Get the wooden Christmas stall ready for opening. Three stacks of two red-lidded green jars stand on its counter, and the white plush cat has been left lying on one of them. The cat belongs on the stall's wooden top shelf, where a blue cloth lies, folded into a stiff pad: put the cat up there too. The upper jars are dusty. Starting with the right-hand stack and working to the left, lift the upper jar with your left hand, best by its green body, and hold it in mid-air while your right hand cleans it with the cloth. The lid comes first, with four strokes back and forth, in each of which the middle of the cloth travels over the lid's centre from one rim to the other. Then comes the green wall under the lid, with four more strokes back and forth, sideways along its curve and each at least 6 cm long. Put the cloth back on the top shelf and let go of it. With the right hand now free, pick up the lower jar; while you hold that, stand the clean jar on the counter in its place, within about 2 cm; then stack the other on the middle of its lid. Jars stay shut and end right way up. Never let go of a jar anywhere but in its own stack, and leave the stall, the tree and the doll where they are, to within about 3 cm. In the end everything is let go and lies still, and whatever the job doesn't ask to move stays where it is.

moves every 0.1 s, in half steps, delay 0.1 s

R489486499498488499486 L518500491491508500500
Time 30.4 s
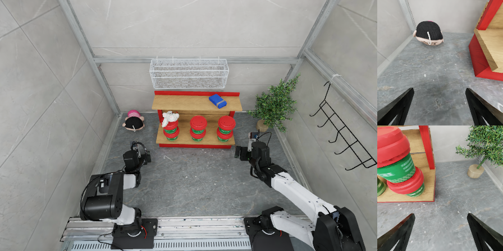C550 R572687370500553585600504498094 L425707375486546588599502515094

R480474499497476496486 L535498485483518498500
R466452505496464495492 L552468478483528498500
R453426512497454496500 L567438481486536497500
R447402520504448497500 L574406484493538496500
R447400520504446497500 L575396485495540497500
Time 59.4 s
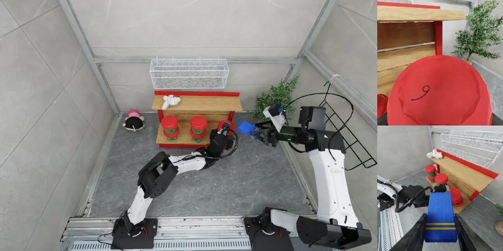C550 R562631353427544553560504580049 L547674386542520588590503456077

R489524456 L472368424523518469490
R491522461 L475370431523516469490
R494516477 L490362454524512467490
R495520484496500500490 L494362456525512466490
R484526487494500499490 L468380445522518471490
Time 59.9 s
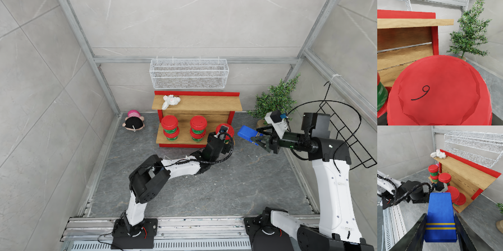C550 R561631347427543553560502580049 L544671378549520585586503449077

R470524484498500499490 L445388428520524474490
R465514489 L439388427520526474490
R463514494502500496490 L439386430521528473490
R462518500500500496490 L437394435521528473490
R457524500497498496490 L432406435519528476490
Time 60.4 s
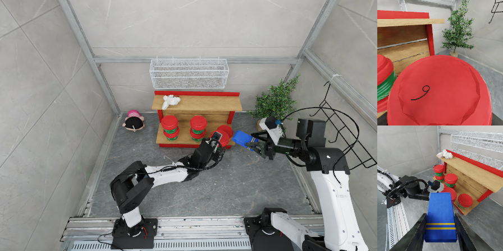C550 R553632341424542550555501583049 L533671365561523576577503437077

R473524508 L454408449519522476490
R473520508499504497490 L458412446518524478490
R468520506501502498490 L455422440515526481490
R454520497501498498490 L437436431513530484490
R469516504 L450434445513522484490
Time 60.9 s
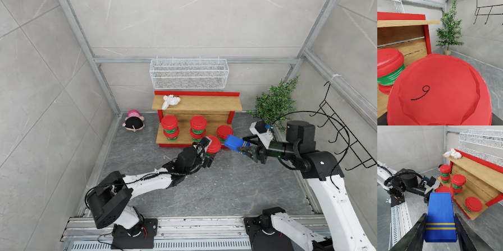C550 R544634336421543545550501587049 L522671356570524567568501427077

R466516505502500496490 L454430454514518482490
R463520506502498496490 L460432461515514481490
R455524499502496496490 L453438464514512482490
R466522505501498498490 L460438472515508483490
R474518507503500499490 L474434480516506482490
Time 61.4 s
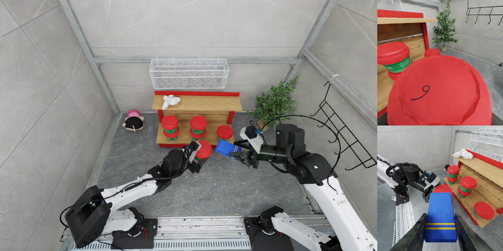C550 R537635333419543540545501590049 L513670350575525562564499423077

R480516508503500499490 L485434485518504482490
R479518505502500496490 L489438490518502482490
R482518504502500496490 L490436493518500482490
R482518504502500496490 L489434494519500481490
R483520507499500497490 L487432495519498481490
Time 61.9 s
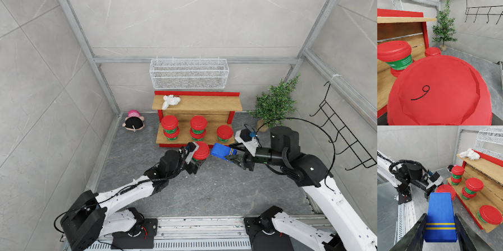C550 R533636331417543537541501591049 L511670349575526561563499422077

R486518509 L488430496519498481490
R490516511501500498490 L491430495519500481490
R491518509500500496490 L491430495519500481490
R491518509 L493430496519500481490
R493518510 L494430495520500479490
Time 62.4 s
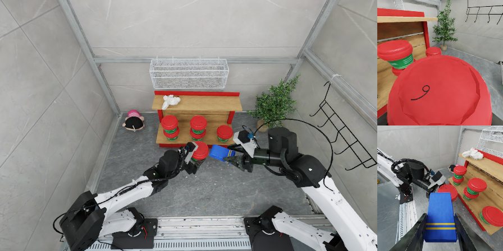C550 R531637329417543535539502592049 L510670349575526561564499423077

R494516511 L494430495520500479490
R495518513 L494430495520500479490
R495516513 L494428495520500479490
R495518513 L496426495520500479490
R495518513 L496426495520500479490
R495518513 L496428495520500479490
R495518513 L496426495520500479490
R495518513 L496428495520500479490
R496514512 L496426495520500479490
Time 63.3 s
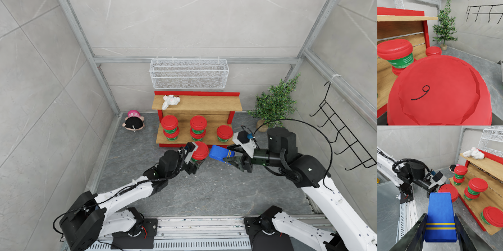C550 R531638329417543535539502592049 L510671349575527561564499423077

R497510510 L496426495520500479490
R497502505 L496426495520500479490
L496428495520500479490
L496426495520500479490
L496432495519500481490
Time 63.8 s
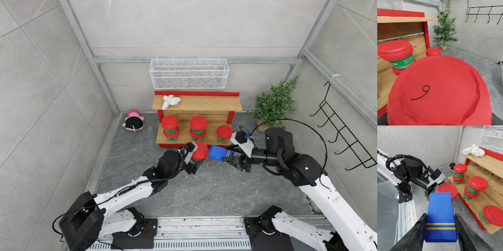C550 R531639330418545535540502592049 L510670349575525561564499423077

L497440496518500482490
L498442499518500482490
L499444497516500482490
L498444499516500482490
L498442499518500482490
